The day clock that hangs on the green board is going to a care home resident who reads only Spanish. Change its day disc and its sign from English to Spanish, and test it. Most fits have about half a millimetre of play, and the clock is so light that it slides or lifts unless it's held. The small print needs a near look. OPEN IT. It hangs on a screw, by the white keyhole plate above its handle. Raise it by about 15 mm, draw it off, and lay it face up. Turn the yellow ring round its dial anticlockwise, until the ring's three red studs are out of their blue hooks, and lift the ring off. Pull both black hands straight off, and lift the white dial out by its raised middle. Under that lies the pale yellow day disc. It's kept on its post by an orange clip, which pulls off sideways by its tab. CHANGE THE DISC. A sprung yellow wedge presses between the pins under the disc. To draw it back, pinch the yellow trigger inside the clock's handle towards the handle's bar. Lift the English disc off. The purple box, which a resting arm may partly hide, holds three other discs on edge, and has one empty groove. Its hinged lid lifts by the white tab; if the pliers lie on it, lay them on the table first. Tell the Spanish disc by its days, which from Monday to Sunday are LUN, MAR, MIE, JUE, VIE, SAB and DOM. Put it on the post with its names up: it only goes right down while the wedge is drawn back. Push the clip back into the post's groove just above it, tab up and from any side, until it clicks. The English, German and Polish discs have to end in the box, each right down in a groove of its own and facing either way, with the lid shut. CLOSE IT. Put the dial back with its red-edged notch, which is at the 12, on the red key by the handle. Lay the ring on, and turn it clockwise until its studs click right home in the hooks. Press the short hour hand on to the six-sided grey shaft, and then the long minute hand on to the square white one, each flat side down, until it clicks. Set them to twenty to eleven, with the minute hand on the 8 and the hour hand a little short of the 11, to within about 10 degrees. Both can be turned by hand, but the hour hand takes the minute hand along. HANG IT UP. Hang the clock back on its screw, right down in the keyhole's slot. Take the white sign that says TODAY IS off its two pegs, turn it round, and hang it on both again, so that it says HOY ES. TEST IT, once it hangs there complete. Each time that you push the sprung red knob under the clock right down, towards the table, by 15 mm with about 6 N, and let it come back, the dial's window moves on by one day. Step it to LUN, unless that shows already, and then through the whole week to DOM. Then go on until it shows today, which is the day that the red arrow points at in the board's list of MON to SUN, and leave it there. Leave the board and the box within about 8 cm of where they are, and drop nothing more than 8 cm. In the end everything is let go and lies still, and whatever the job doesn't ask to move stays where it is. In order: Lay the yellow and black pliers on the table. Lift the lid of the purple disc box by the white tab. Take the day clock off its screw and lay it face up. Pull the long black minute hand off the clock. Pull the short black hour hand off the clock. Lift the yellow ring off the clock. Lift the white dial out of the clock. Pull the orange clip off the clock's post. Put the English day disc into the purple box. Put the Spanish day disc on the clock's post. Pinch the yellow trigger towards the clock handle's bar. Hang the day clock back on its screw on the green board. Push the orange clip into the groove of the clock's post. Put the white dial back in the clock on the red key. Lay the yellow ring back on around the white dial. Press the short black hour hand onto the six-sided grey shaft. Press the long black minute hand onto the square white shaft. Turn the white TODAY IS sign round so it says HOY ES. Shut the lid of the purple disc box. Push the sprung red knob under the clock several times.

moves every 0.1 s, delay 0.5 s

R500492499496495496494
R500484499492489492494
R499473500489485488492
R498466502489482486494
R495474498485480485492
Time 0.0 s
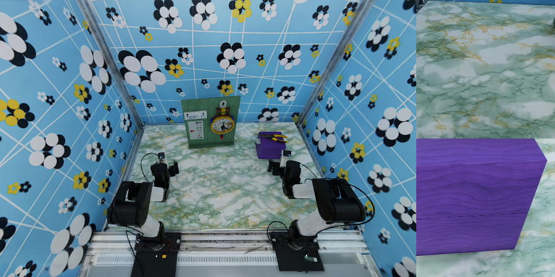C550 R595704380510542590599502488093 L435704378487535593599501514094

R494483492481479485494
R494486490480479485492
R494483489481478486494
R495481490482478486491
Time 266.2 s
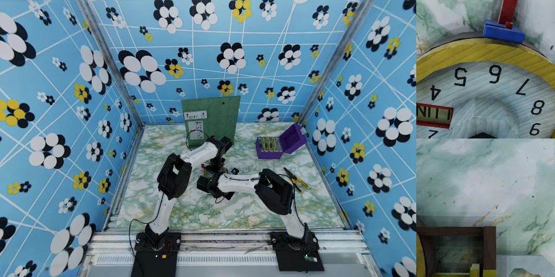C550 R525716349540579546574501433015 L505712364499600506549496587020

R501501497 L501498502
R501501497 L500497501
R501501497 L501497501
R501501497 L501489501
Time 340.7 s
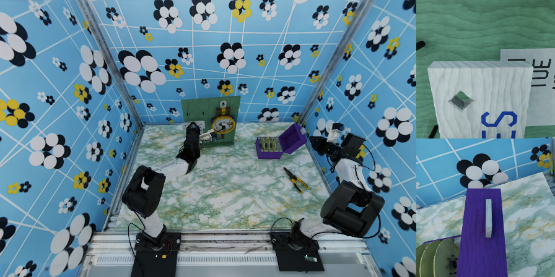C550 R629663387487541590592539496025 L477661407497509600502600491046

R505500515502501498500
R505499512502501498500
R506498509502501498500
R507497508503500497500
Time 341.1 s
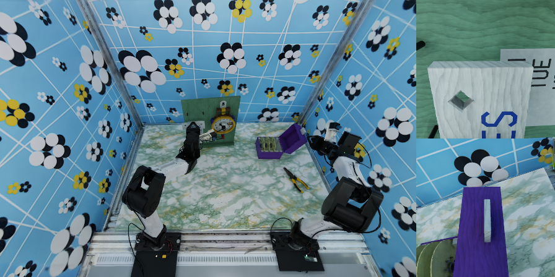C550 R628666391487543589591540494025 L477661407497509600502600491046

R506497508502500497500
R506498508502500497500
R505498506
R503499503
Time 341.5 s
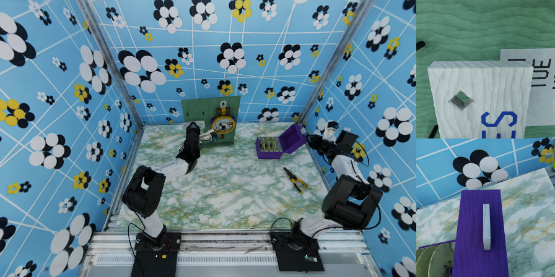C550 R628666393487543589591541494025 L477661407497509600502600491046

R501499501
hold
hold
hold
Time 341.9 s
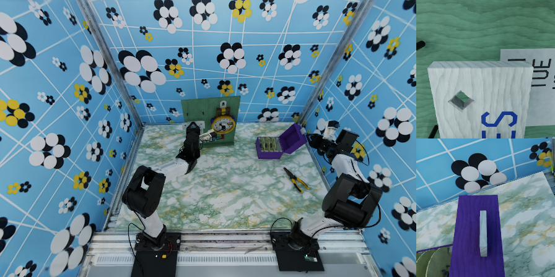C550 R629666394488542590591540493025 L477661407497509600502600491046

hold
R498506513500499500500 L502491504498500500490
R496511526500498501500 L504481508497500501490
R494514532 L506474511497500501490
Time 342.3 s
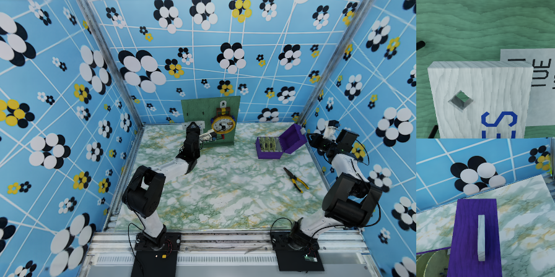C550 R629666395488541590592539494025 L477661407497509600502600491046

R494514529 L507471513
R497506516 L505482511497500500490
R501498508 L505492511496500501490
R502496502502502501488 L503502508495500501490
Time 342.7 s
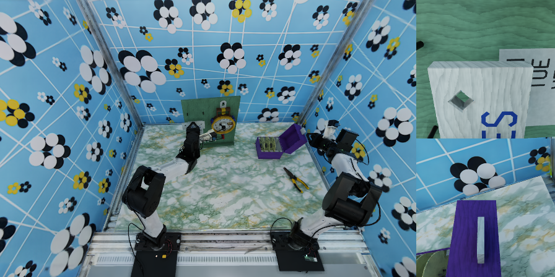C550 R630666395488541590592539494025 L477661407497510600501600490046

R501497501501501501488 L502505505496500501490
R500499501500501502494 L501504502497500501490
L501501502
L501500502
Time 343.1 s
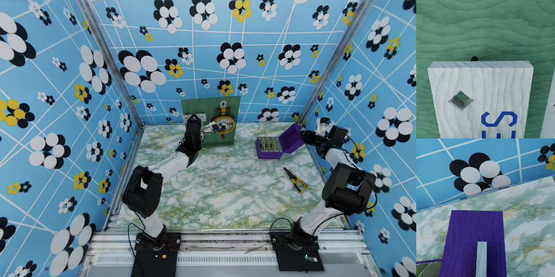C550 R627671405486542589592538497025 L479650411497509600502600491046

L501499502
R495497500500501496500 L501499502
R491494500500500492500 L501498501
R484491500500500487500
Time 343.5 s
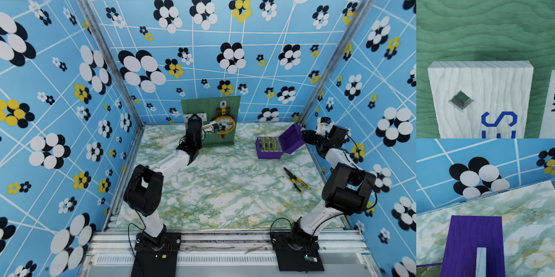C550 R628671405486541590592538497014 L480652412497512599501599488046

R481486498500500482500
R476483495500500477500
R472483494500500474500
R471487492499501473500
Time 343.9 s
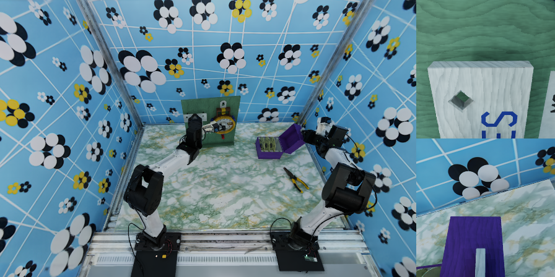C550 R627671406487542590592538495014 L480652412497513599500599487046

R473493491498502472500
R475499490498503472500
R477501490497504471500
R478503491498504471500
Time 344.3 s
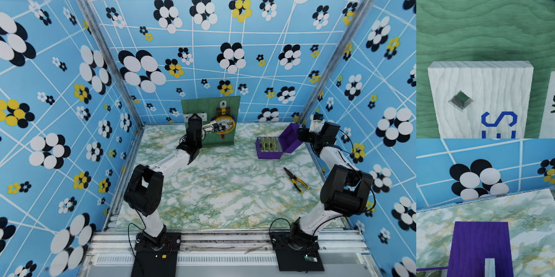C550 R620667408493543590597523496014 L480652412497513599501599487046

R479502492498504471500
R480504492499504470500
R481504492499504470500
R481506492500504470500
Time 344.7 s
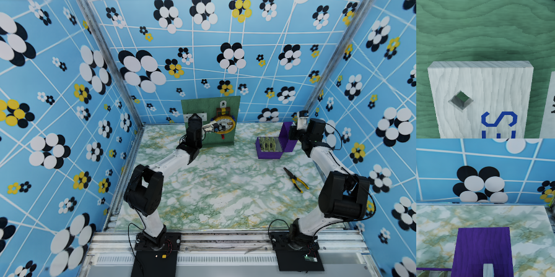C550 R607664408503543590600497497014 L480652412497513599501599487046

R483506493501505470500
R484509494501505470500
R485513496500505470500
R486519497499505470500
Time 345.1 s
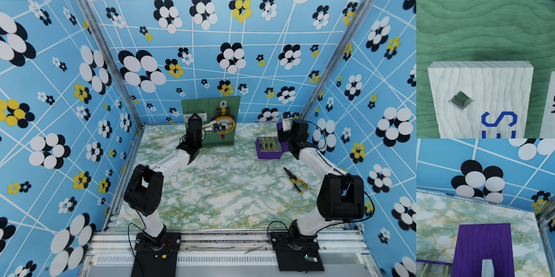C550 R595666408514542590596471499014 L480652412497513599501599487046

R487521497499505470500
R488522496500505471500
R489521495500505471500
R490521495501505471500
